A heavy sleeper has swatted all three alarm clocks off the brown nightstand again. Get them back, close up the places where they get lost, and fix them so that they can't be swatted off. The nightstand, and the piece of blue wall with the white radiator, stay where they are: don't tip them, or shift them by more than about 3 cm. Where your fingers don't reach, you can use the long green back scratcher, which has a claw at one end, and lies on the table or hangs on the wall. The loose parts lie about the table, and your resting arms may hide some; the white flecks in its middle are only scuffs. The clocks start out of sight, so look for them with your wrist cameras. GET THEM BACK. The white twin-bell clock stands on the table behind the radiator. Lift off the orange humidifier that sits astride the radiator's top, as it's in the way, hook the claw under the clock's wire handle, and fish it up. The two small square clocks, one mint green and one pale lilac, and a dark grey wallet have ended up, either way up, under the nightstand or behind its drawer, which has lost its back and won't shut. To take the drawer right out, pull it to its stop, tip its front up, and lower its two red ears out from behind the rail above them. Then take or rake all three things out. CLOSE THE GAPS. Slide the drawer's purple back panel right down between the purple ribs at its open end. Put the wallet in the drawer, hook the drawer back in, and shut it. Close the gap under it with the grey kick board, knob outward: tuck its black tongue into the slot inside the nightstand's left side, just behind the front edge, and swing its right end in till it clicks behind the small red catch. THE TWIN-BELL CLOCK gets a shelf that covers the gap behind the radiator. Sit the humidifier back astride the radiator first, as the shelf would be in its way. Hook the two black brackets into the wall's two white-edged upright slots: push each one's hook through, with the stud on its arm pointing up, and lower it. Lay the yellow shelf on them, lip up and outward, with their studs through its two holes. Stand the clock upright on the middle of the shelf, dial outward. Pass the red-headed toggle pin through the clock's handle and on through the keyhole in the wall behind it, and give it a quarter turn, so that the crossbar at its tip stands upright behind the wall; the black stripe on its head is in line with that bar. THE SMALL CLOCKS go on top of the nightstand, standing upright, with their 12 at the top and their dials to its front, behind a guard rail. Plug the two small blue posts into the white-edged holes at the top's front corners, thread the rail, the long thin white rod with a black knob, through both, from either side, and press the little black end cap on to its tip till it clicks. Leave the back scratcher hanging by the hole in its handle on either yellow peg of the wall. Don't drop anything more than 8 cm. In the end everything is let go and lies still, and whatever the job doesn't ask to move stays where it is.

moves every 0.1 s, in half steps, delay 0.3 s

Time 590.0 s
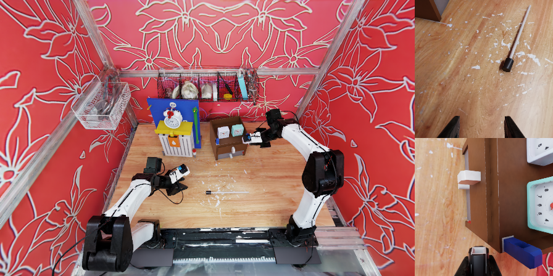C549 R556678392455583533485456589017 L470695341568569527539497408043

R532498535505494503490 L544518492509530486500
R533498542505498504490 L548524487507532486500
R535500538503500504490 L543522485504528486500
R525498523 L533510487503522488500
